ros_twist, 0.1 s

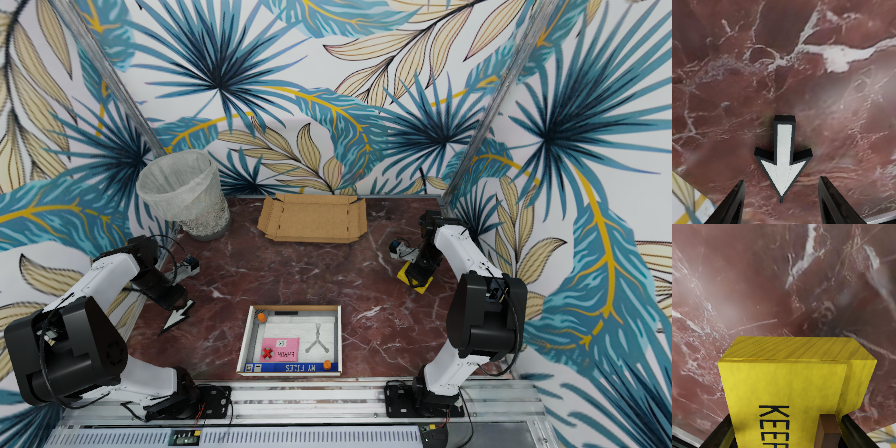R 314 -334 86, -3 0 -100, 75 -66 -3, 60. L 246 406 67, -1 0 -100, -49 -87 0, 51. Camera -38 -64 798, 62 -1 -78, -1 -100 1

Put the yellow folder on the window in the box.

right_twist: {linear: {x: 0.000, y: 0.000, z: 0.000}, angular: {x: 0.00, y: 0.00, z: 0.00}}
right_gripper: {position: 0.054}
left_twist: {linear: {x: 0.000, y: 0.000, z: 0.000}, angular: {x: 0.00, y: 0.00, z: 0.00}}
left_gripper: {position: 0.051}
